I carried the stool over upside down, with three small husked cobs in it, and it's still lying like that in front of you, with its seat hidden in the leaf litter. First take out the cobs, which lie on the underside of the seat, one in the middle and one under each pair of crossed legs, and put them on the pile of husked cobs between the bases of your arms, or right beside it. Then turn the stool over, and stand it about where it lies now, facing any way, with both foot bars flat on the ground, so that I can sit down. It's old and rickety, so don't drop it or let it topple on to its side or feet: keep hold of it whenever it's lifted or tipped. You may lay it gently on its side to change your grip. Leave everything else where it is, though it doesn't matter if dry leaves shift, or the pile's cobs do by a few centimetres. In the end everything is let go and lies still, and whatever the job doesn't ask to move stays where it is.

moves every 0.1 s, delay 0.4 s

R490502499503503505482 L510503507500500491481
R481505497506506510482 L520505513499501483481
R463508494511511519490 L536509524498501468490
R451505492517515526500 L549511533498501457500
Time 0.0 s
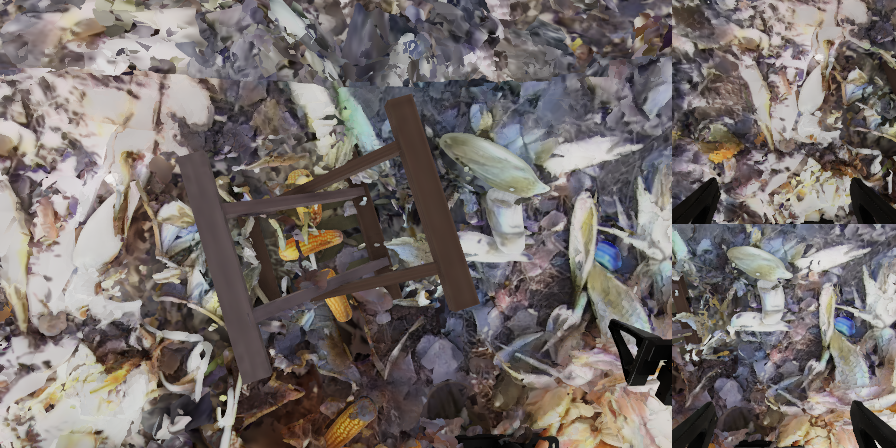C583 R607627232500588548600500499094 L391627233502587549600500497093

R443502494520518531500 L558510539499501449500
R443500498522521534500 L563508540500501445500
R445498503522522535500 L565503541501501443500
R449498505521524535500 L565499543502501442500
R454495508522527536500 L561493541503502446500
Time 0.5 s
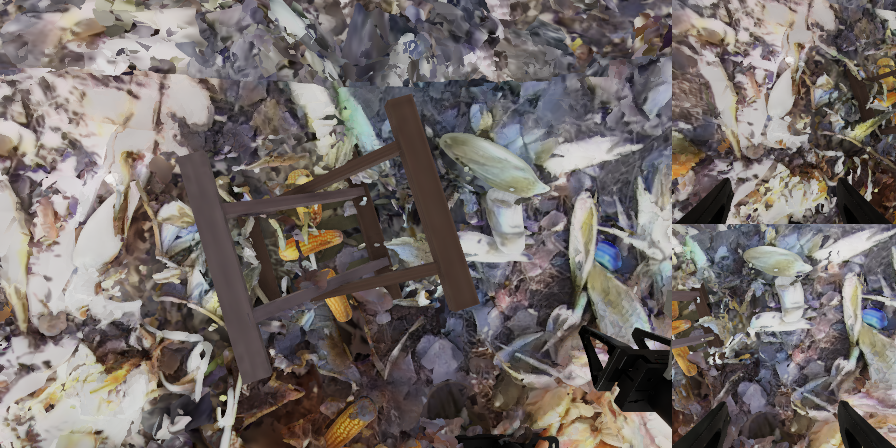C583 R596634228492584554599515492076 L400632239526586545596473497075

R459492510523530538500 L554489539504502450500
R467489513523532540500 L545484534505502457500
R474483515524534541500 L538481530505502462500
R481479517525535543500 L533479528506503468500
R484478516525534543500 L531480526506504471500
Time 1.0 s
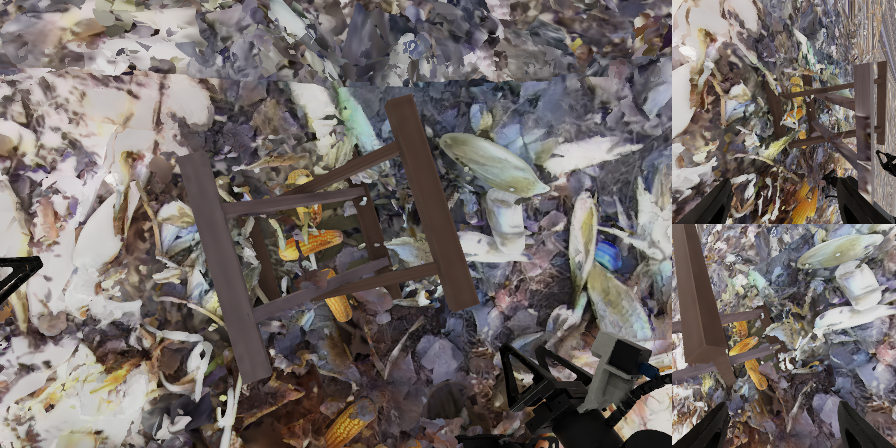C583 R571641222474565571585551484076 L421642252571557542561421505075

R490476515525533544500 L532482525506505474500
R493474515524531543500 L534483523505506476500
R496475512522528540500 L540482525506509480500
R498475509521525537500 L545482526506511483500
R501476506518521532500 L541481521506512488500
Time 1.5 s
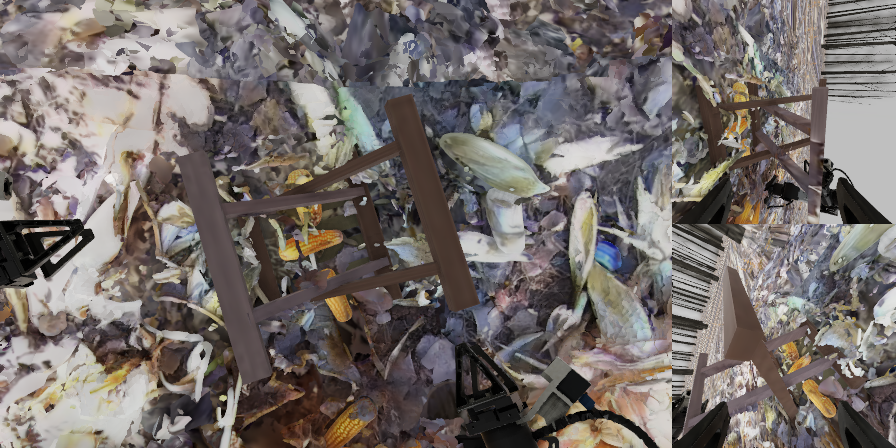C583 R555645223475535590552583481076 L435644262587525544524403508075

R504478504515517527500 L535477518508511492500
R507480502510512520500 L520474510509507495500
R508482500507508515500 L510478504508504497500
R507488499504505509500 L504486501505503498500
R505494499502503505500 L502490501504502499500
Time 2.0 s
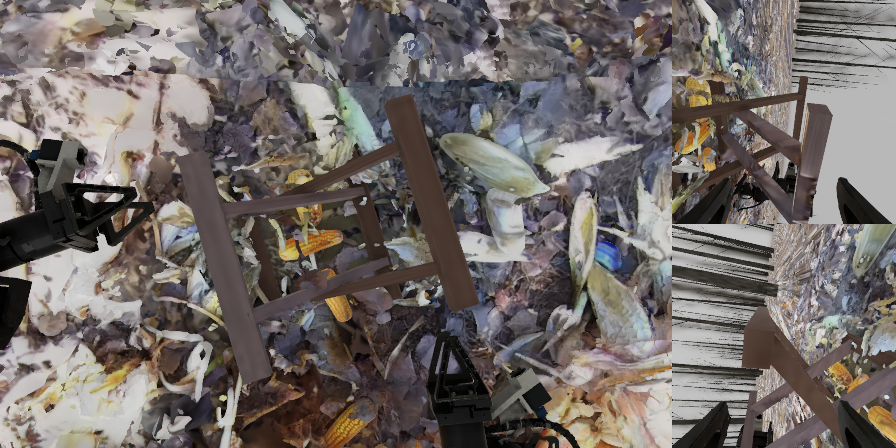C583 R549644227492509599517598492076 L451646272594507535504401510075

R503498499 L502491500504502499500
R502500499 L502491501504502499500
L502493501504502500500
L502495501503501500500
hold
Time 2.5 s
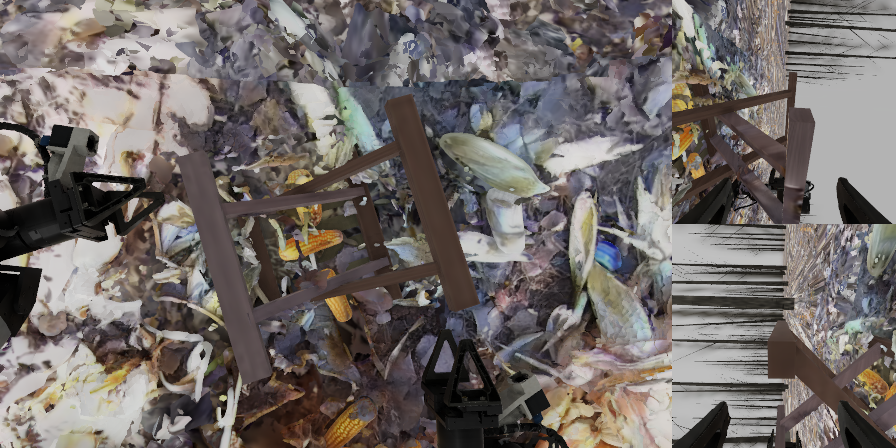C583 R550640227499501600502600499076 L454642274595503532501400507075

hold
L501502500
L500502500
hold
hold
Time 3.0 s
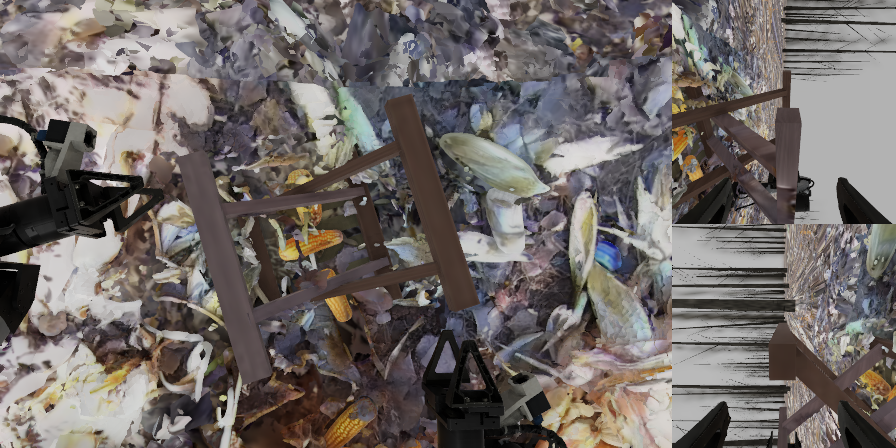C583 R551639227500501600501600499076 L454640274595501531500400503075

hold
R500500512 L512501503
R500500524 L523500506
R500499536 L534499510
R496494541 L537497513
R492487538502496503500 L532497515
R489484534503495504500 L527499516498496500500
R489484522503494504500 L515501513498496500500
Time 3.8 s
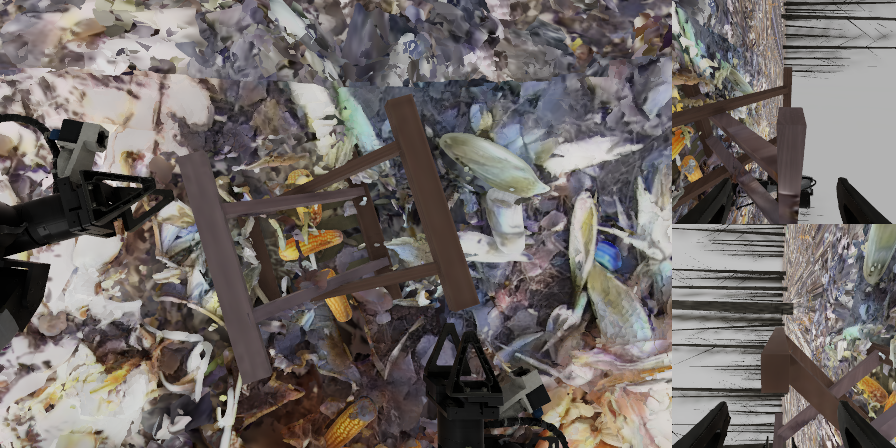C583 R553642231503502600504600498076 L459640274596501528500400502075

R491486512503495504500 L505502510497496501500
R492486505503496504500 L498502507497496501500
R494487504503497504500 L497501506498497500500
R495487504503498503500 L497499506499497500500
R496487504503498503500 L497499505
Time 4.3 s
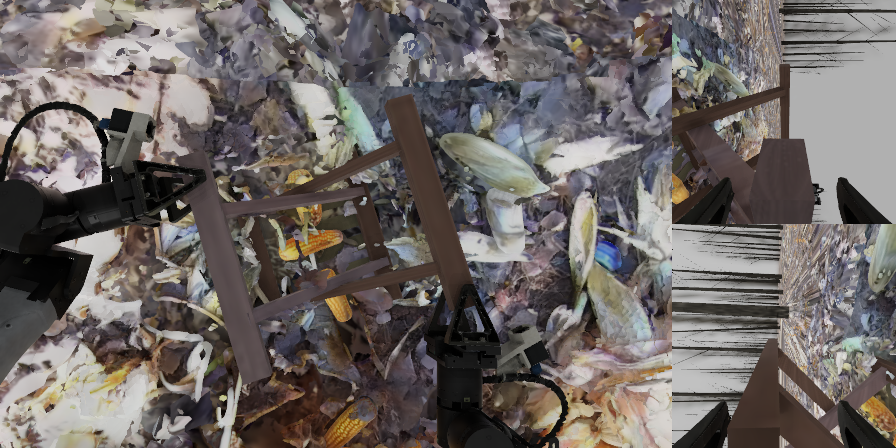C583 R553643243503504600505600496076 L472639277596500526500400501075

R497489503503499503500 L497499504
R499494502 L498500503
R499498501
hold
hold
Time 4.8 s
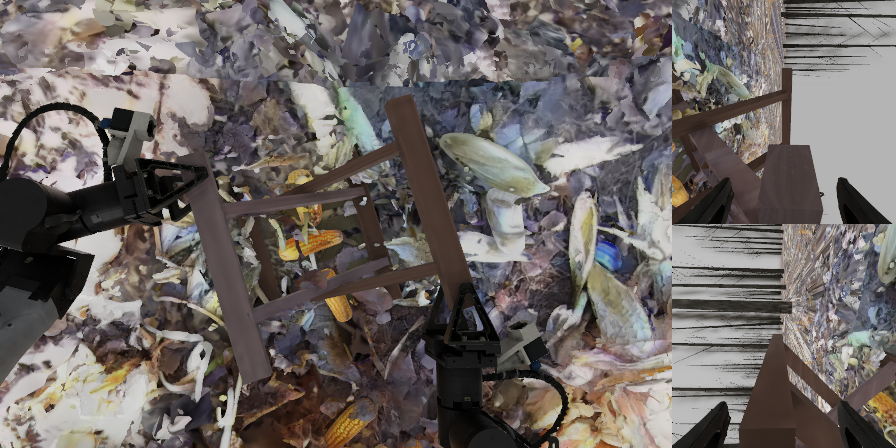C583 R552641244501502600502600498076 L472640278596501528501400502075

hold
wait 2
R501500500499500499460 L500500500499500500460
R501500500499500499460 L500500500499500500460
R501500500499500499460 L500500500500500500460
R500501499499500499464 L500500500500500500464
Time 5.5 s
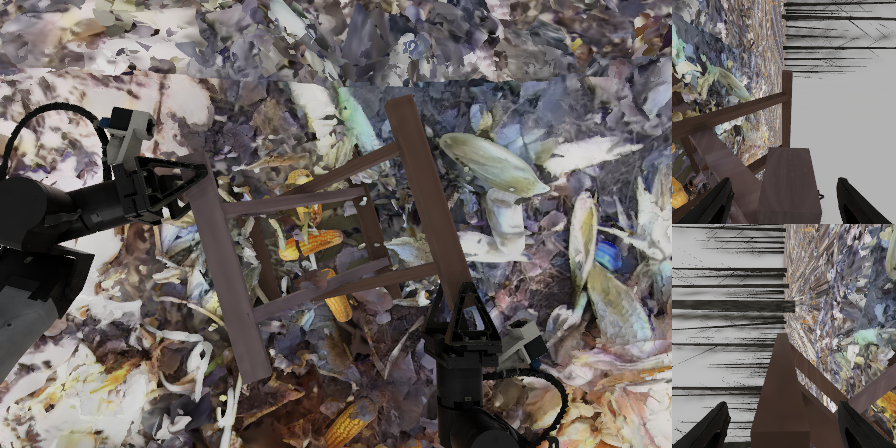C583 R551640244500501600501600499076 L472640278596501529501400502075

R500501499500500499473 L500500500500500500473
R501500499500500500477 L500502499499500500476
R500500499500500500477 L500502499499500500476
R500500499500500500477 L500502499499500500476
R503497502501500501490 L500498495501500500490
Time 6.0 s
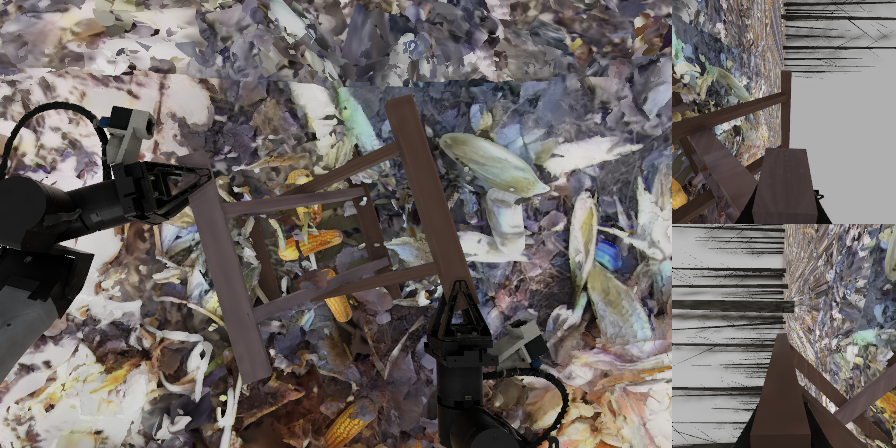C583 R551640245500501600501600499024 L472639278596501529501400502024

R506494505502499502490 L500494491502500499490
R509489511503497503490 L499490483504499499490
R512485516505495503490 L499486475505497499490
R511482521506491504490 L497483467506494498490
R512478525508489504490 L498479460507492498490
R511476531508485503490 L497479456507488497490
R509475536509482503490 L499478453507486497490
R505475540509480502490 L500477452507484497490
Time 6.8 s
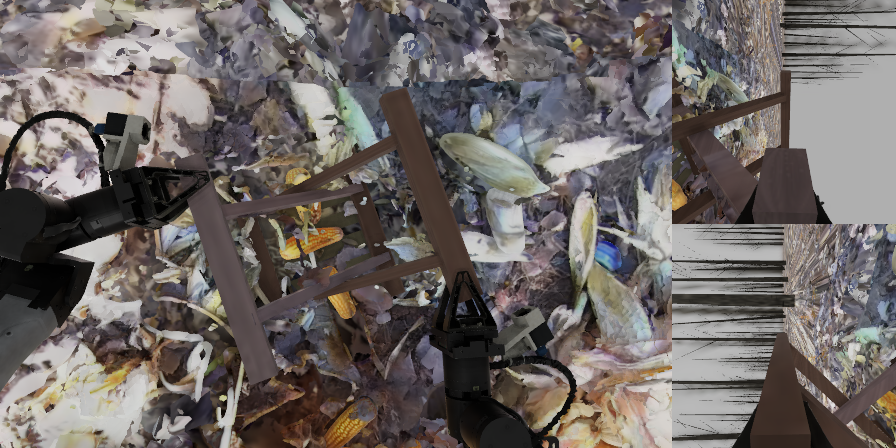C583 R552639248494501600501600499024 L471639277594501535500400502024

R502475542509479502490 L502476452507484496490
R498476542509478502490 L505476452507484496490
R495477541509478502490 L508475452507484496490
R491478540509478502490 L511475453507484495490
R488480539508477501490 L513476453507484495490
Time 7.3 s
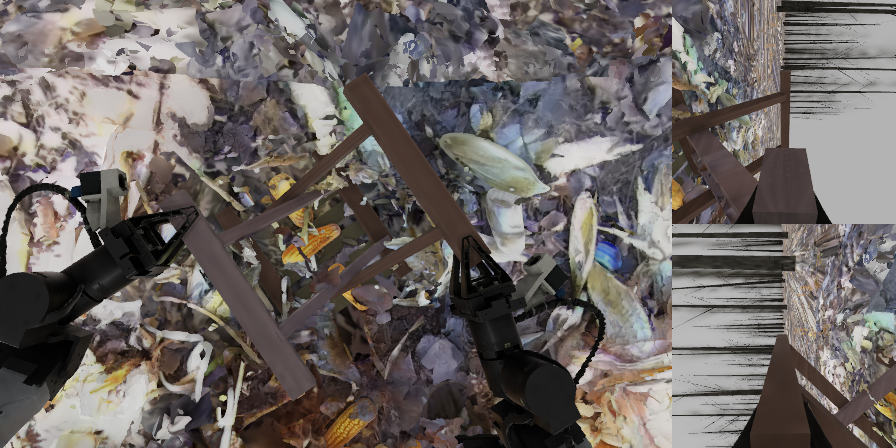C583 R554639260468502595501600499024 L468639265581501559500400502024

R484481537508477501490 L516477454506484495490
R480482536507477501490 L518478455505484495490
R477483533507476501490 L521479456505484495490
R475484533506477501490 L522481457504483496490
R473485528506478501490 L522483461504485496490
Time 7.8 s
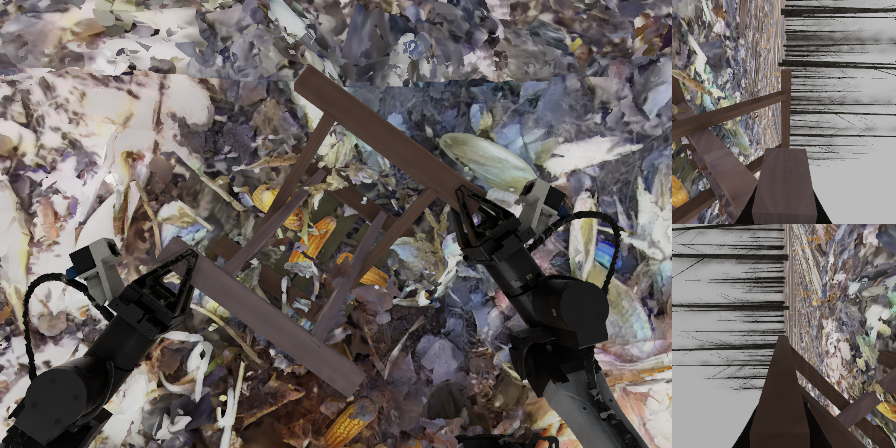C583 R551639276440501580501600499024 L469639253557501582499400503024

R474486525505481501490 L524484466503487497490
R479486520505485501490 L524484473503491497490
R481486516505487501490 L524485476503493497490
R485488511504490501490 L520486481503497498490
R487489508504493502490 L517487484502499498490
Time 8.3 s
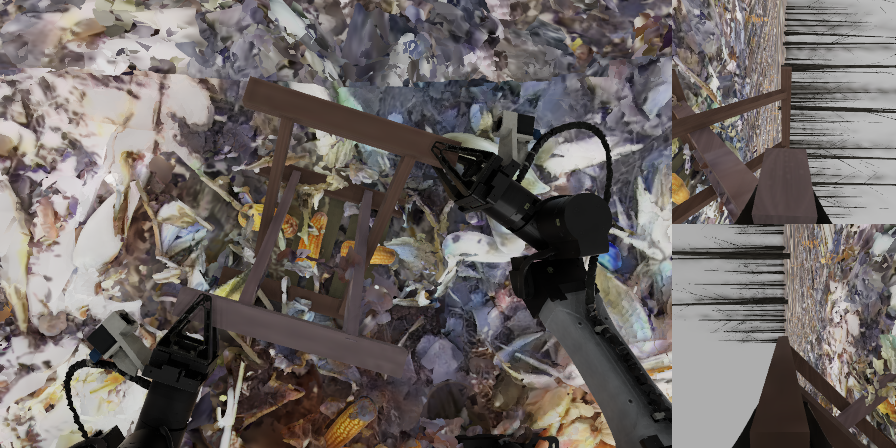C583 R543639289417501556501600500024 L473639240529501596499400502024

R492493504502496501490 L510490489502500500490
R496497501500497501490 L505493493501499501490
R498501500499498501490 L500496496501498502490
R500505500497498501490 L496500499500496504490
R500505500497498501490 L497500498500497504490
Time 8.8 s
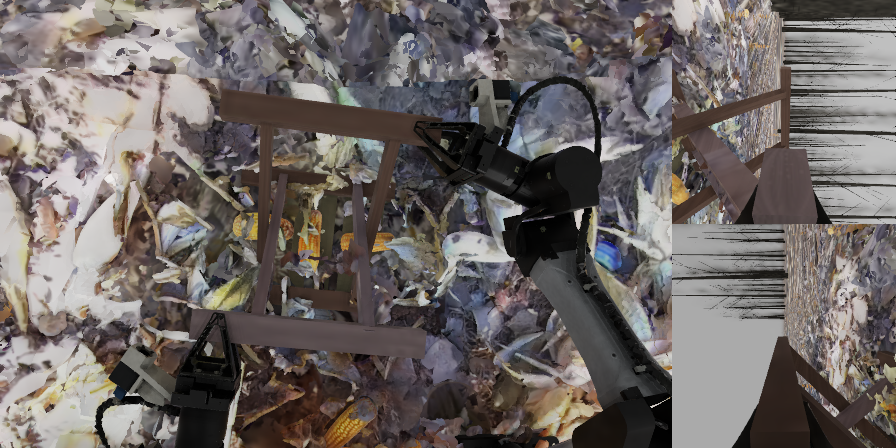C583 R538640295409501542501600500024 L476639235513501599499400501024

R499504500497498501490 L497499498500497504490
R497504499497497501490 L497499498500497504490
R497504499497497501490 L497499498500497504490
R498504500497497501490 L497499498500497504490
R498504500497497501490 L497499498500497504490
R498504499497498501490 L497499498500497504490
R498504499 L497499499500498504490
R499504499 L497499499500498503490
R499504499 L496499500500498503490
R499504499 L496500500500498503490
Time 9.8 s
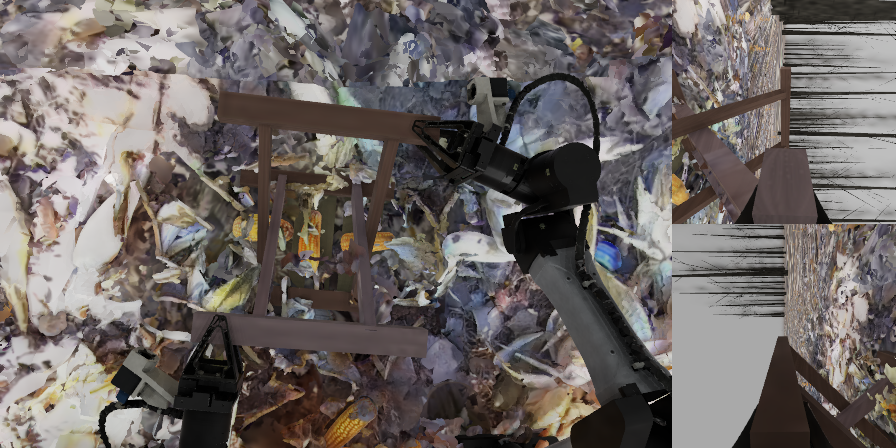C583 R537640295409501541501600500024 L476639235512501599499400501024

R499503500 L497500500500499503490
R500503500 L497500500500499503490
R500503500 L497500501500499503490
R500503500 L497500501500499503490
R500503500 L497500501500499503490
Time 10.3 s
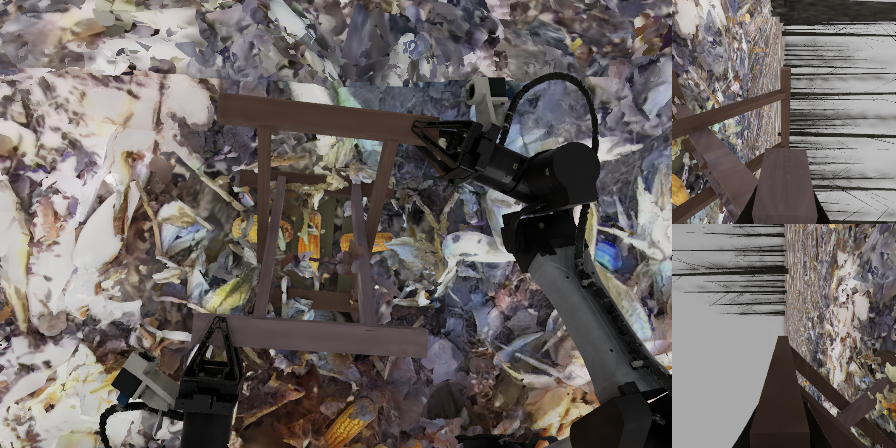C583 R537640295408501540500600499024 L476639234511501599499400501024

R500503500 L497500500500499503490
R500503500 L497500500500499503490
R500503500 L497500500
R500503500 L497499500
R500503500 L497499500
R500503500 L497499500
R501503500 L497499500
R501503500 L497499500
R506502497499500500540 L491499498500499501540
R512501495500500500540 L484500496500500500540
R521500491502502499540 L474501495499502499540
R531493491508506498512 L473505495497506495521
R541491483517508494507 L466514502496513500516
R549494476523509490500 L463520507495519505507
R540507474534504481500 L479533516497531514500
R526518475543499474500 L502540521499541521500
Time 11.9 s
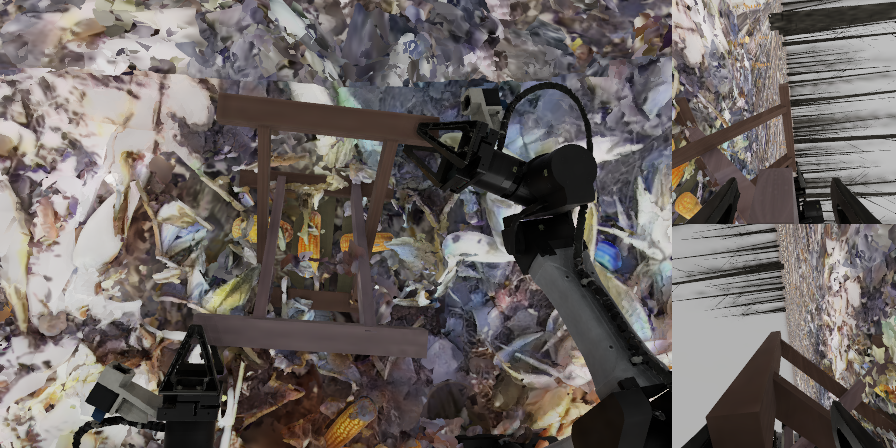C583 R539645293407503538499599488069 L468637233505502600511401501071

R509519476550494469500 L524548524500550526500
R501518473554491466500 L535546522501555526500
R501517474557489466500 L539538519503559525500
R501518475558487466500 L538534518505561525500
R501520476557484468500 L538533516508563524500
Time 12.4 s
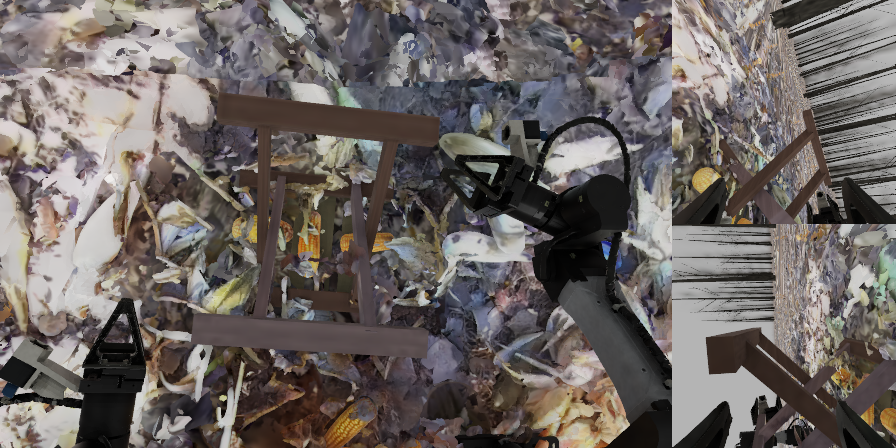C583 R554654284410510543511599500074 L446646241513509599538407504082

R500521477555481469500 L539526515511564523500
R499519478553478472500 L541520512516566520500
R499519479550475474500 L540519507518565517500
R498519481546472476500 L540520499520563513500
R497518484544470478500 L538523495520561511500
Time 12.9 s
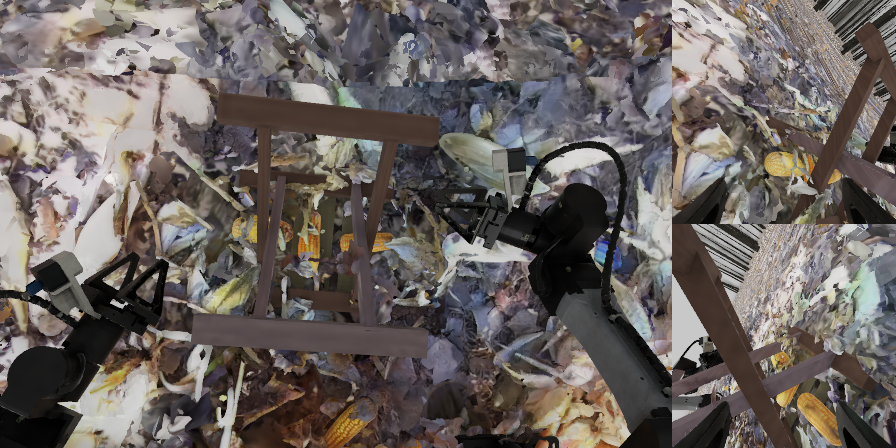C583 R554668275410523536538581544074 L446667254548531582573434482082

R496521484540467480500 L534523493519558507500
R495524481537465482500 L530523491517555505500
R494525478534463483500 L526522489514550502500
R494526476533461483500 L522522487511546501500
R495522477529465484500 L517520483505538498500
